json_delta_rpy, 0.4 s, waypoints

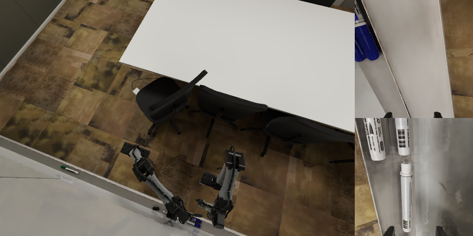R 281 92 71, 42 2 -91, 91 -3 42, 38. L 204 326 59, 40 1 -92, -89 24 -38, 37. Camera 92 55 1305, -33 -12 -94, -34 94 0

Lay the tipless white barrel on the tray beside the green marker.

{"right": {"position": {"x": -1.1, "y": -5.1, "z": -14.6}, "rotation": {"roll": -2.1, "pitch": 0.0, "yaw": 0.0}, "grip": 0.40}, "left": {"position": {"x": -0.4, "y": -0.4, "z": 0.6}, "rotation": {"roll": -0.1, "pitch": -0.1, "yaw": 0.0}, "grip": 0.41}}
